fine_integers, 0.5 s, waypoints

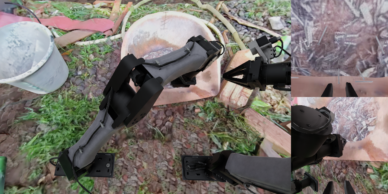R 284 -255 207, 32 65 -69, 0 -72 -69, 17. L 332 -117 50, 11 13 -98, 9 -99 -12, 20. Camera 55 4 598, 36 2 -93, 3 -100 -1
28370,-25452,20730,-23553,1620,-3914,1720,33167,-11704,4952,-30045,-1322,-1810,2025

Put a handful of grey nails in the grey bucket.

28376,-25442,20726,-23554,1596,-3921,1706,33182,-11727,3835,-31005,-1706,345,2052
